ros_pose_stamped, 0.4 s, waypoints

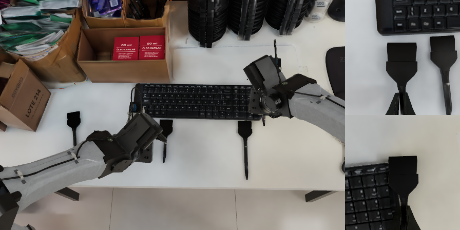R 395 -201 35, 37 -8 -93, -15 -99 3, 8. L 281 148 32, 42 -4 -90, -8 -100 0, 8. Camera 14 3 864, 39 6 -92, 1 -100 -6
right_pose: {position: {x: 0.3948, y: -0.2012, z: 0.0353}, orientation: {x: 0.979, y: -0.070, z: 0.191, w: 0.028}}
right_gripper: {position: 0.0079}
left_pose: {position: {x: 0.2805, y: 0.1484, z: 0.0322}, orientation: {x: 0.975, y: -0.041, z: 0.218, w: 0.011}}
left_gripper: {position: 0.0076}

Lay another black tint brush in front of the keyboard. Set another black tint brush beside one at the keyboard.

right_pose: {position: {x: 0.3970, y: -0.1966, z: 0.0533}, orientation: {x: 0.975, y: -0.073, z: 0.207, w: 0.020}}
right_gripper: {position: 0.0000}
left_pose: {position: {x: 0.2902, y: 0.1481, z: 0.0277}, orientation: {x: 0.975, y: -0.019, z: 0.220, w: 0.008}}
left_gripper: {position: 0.0000}
